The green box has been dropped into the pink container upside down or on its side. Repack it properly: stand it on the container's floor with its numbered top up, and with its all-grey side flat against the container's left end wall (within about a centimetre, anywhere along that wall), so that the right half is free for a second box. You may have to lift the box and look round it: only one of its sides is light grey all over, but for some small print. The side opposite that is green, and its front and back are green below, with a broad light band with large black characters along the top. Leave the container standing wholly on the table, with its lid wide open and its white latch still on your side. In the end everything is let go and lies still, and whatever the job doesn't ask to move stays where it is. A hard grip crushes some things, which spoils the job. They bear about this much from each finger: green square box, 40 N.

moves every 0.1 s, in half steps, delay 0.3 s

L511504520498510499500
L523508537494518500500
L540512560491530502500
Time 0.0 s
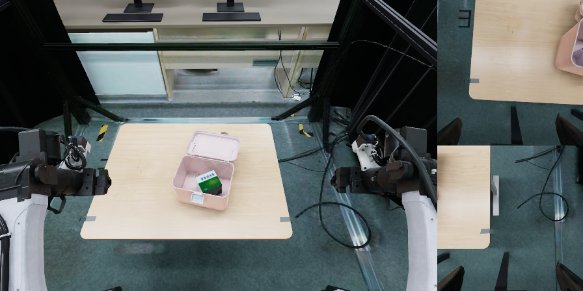C550 R589641332499588548600502500092 L410639330498587549600500505092

L554512570493540502500
L573518577493548504500
L588522583493556504500
L600530582491560504500
L604536577491560504500
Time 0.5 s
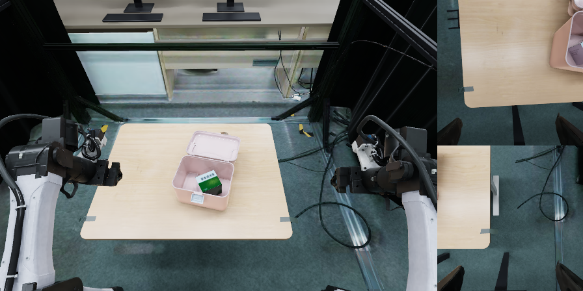C550 R589641332499588548600502500092 L416643340504590543600500491092

L609542566493558504500
L612544561493556502500
L614546553495554503500
L618550548495554503500
L619556536495554503500
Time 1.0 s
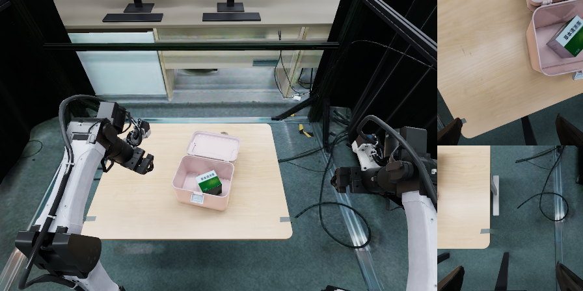C550 R589641332499588548600502500092 L436653357514594531590501456092

L620558530494552500500
L621562521494552500500
L621564513494550500500
L609562504494546500500
L596554498496542501500
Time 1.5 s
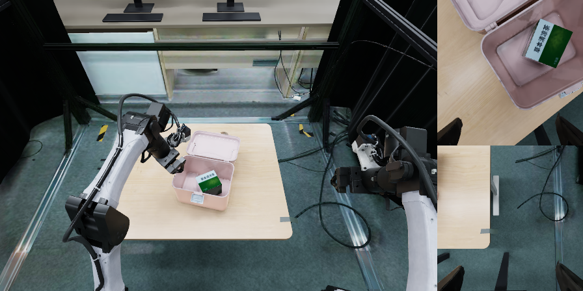C550 R589641332499588548600502500092 L459666366519596519570500429092

L576538495498532499500
L562524492499526498500
L543512493499520496500
L532508496499516496500
L523506498499512496500
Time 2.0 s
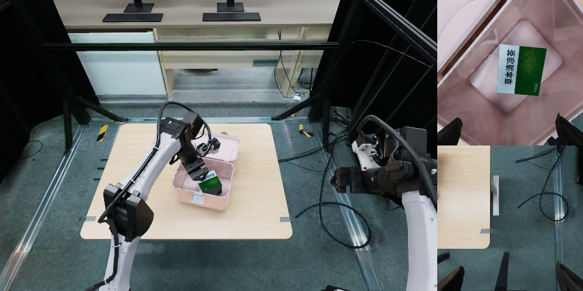C550 R589641332499588548600502500092 L479679367520598510550499413092

L519506497499510498500
L518504496499508498500
L516502496499506496500
L513502497499506496500
L510504494497506497500
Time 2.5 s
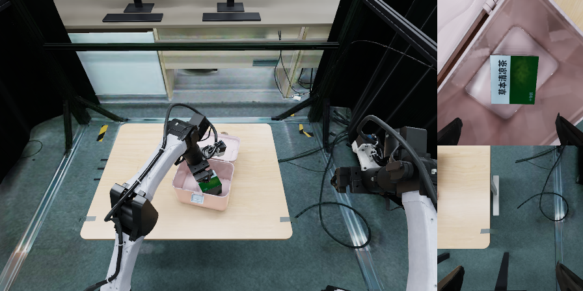C550 R589641332499588548600502500092 L482680367520598509545499411092

L510504494497506497500
L511502497499506498500
L511502497499506498500
L511502497499506498500
L511502497499506498500
L511502497499506498500
L511502497499506498500
L509502496
L507502498
L505500497
hold
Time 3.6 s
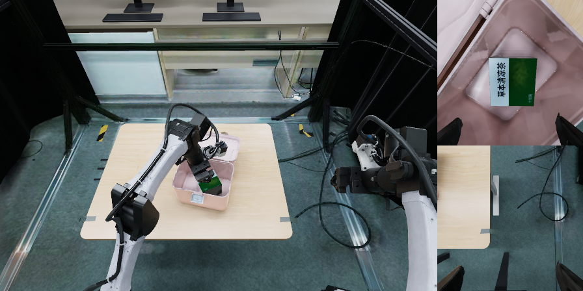C550 R589641332499588548600502500092 L483681367521597509543499410092

hold
L505528497492498500500
L509554496487496503500
L509580496484494504500
L507594496484494504500
L502586492486494505500
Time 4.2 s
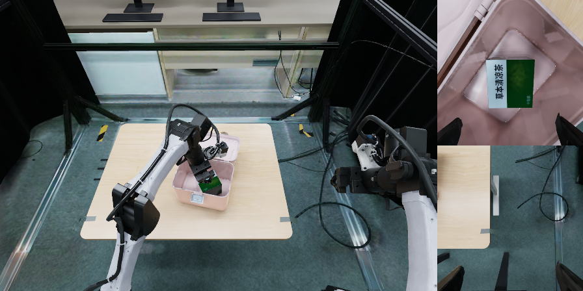C550 R589641332499588548600502500092 L484682366521598507542497410092

L499574487488494505500
L499558489493494502500
L498546491495494503500
L496534491495494503500
L497526495495496503500
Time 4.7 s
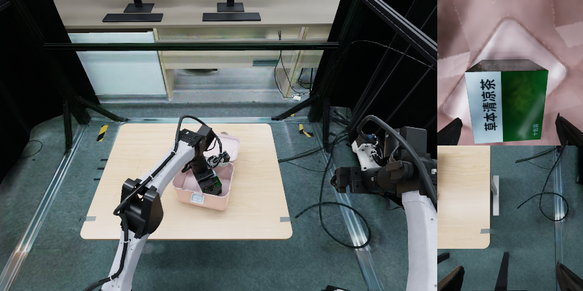C550 R589641332499588548600502500092 L485697366518598500543492410092

L497516497499498502500
L498508501501500502500
L498508499
L498508499
L498508499
L498510499
L498508501
L496508499
L496508499
L496510499
L496508499
L496508499
L496508499
L496510499
L496508499
L496508499501500502495
L496508499501500502495
L496508501501500502490
L495508503501500502490
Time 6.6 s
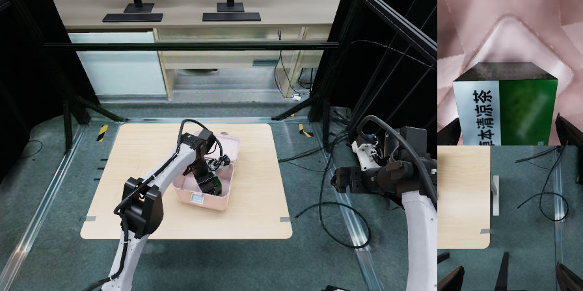C550 R589641332499588548600502500092 L486701366519598500543492410091

L494506500499500504490
L494506498499500502490
L494504498499500502490
L494504498499498502490
L494504500499498502490
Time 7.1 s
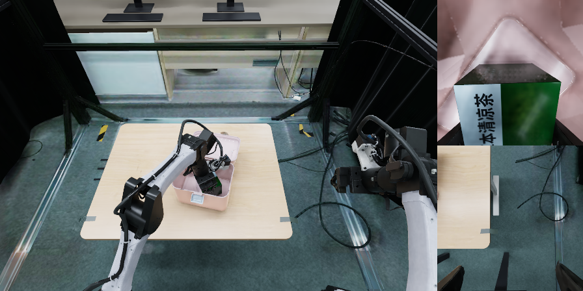C550 R589641332499588548600502500092 L486701366518598501543493410076

L494506500499498502495
L492504500499498502490
L492504500499498502495
L492504500499498502495
L495466505504498499495
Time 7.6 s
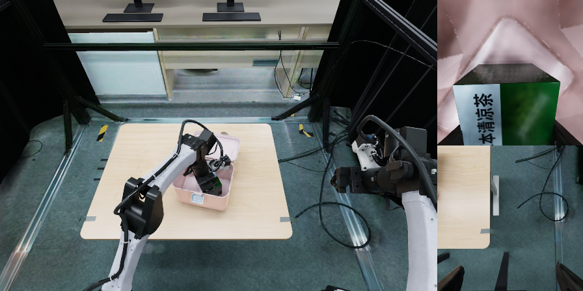C550 R589641332499588548600502500092 L486701366519598500543492410073

L496430507511498497505
L497392510514498493500
L501358513520498489500
L501328513529500485500
L499316504533502484500
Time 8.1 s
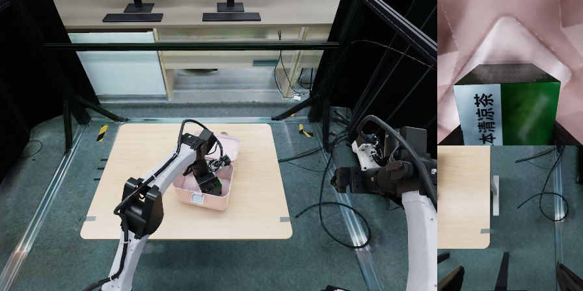C550 R589641332499588548600502500092 L486699365518598500543492410072

R484502521501490502500 L497322503546510483500
R467502539502480507500 L497330510560518483500
R443504559506468510500 L498362508565528490500
R423496571511460513500 L499398502562536500500
R397488576516448517500 L500438500557538511500
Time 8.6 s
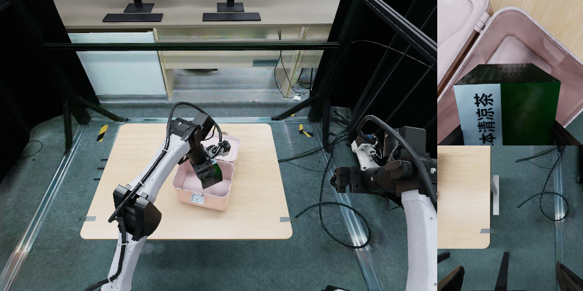C550 R588642333497588547600502501092 L486675367524596514540503409072

R377486581519442522500 L498460499556540517500
R362488575519436524500 L493462496558538522500
R354490567518434525500 L489454493562538523500
R347488555518434527500 L483446485564536523500
R343486546518434527500 L480444482566534526500
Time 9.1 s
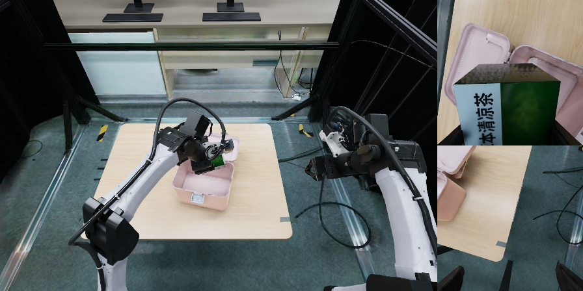C550 R571646348476585546595510530092 L490664370532584543519538410072

R339488532517434529500 L474448474565530528500
R339488524517436529500 L473454470565526529500
R338490509515436531500 L465460462564522531500
R339490499515436531500 L461462459566520532500
R354490488513442528500 L455464457560516530500
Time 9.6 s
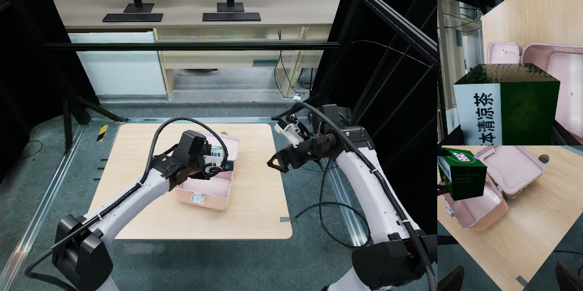C550 R542649360447577536572519567092 L490662367536566565493572431072

R370490482511448528500 L455468457554510529500
R398482479512458524500 L460470463547506525500
R416476480511466521500 L464472466540504521500
R442472485509474519500 L469470475531500516500
R457472491509480515500 L474468481526500513500
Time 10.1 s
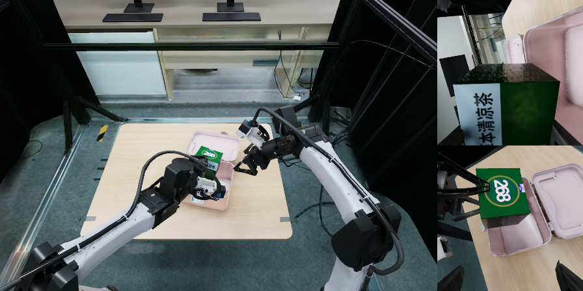C550 R513654359426566516540524588092 L484662359537544582472589465072

R470476494507486512500 L480464489521498506500
R476478498508490510500 L484464492516498502500
R482478499506492510500 L494472498510498501500
R486482498504494507500 L503480505504500501500
R488482499504494507500 L503478505
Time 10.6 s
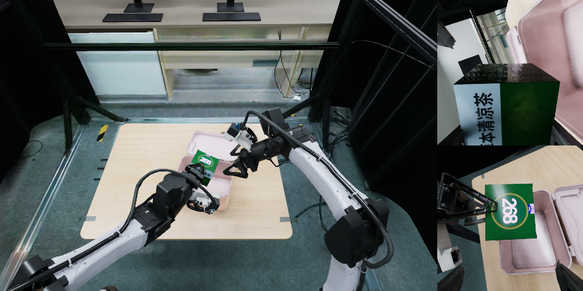C550 R505653357421561508528524593092 L481662355536536586461590478072

R488484499504494507500 L502478507
R488484499504494507500 L502472507505500495500
R488484499503496505500 L502468507507500496500
R488484499503496505500 L502466507507500496500
R488484499503496505500 L500468506507498496500
